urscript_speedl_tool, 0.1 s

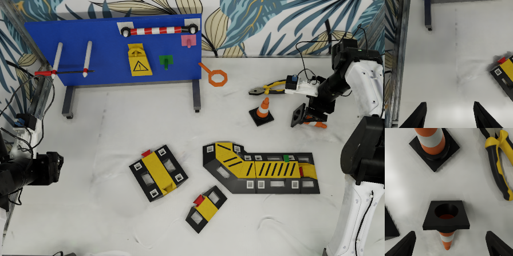R 338 781 491, -23 97 10, 32 -2 95, 86. L -357 643 264, 1 82 57, 100 0 -2, 57. Camera 861, -2 88 48, 100 2 0

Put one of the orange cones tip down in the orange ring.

speedl(in_tool([-0.005, -0.012, 0.052, 0.03, -0.01, 0.00]), a=5) # right
rq_move(17) # right
speedl(in_tool([0.000, 0.000, 0.000, 0.00, 0.00, 0.00]), a=5) # left
rq_move(91) # left
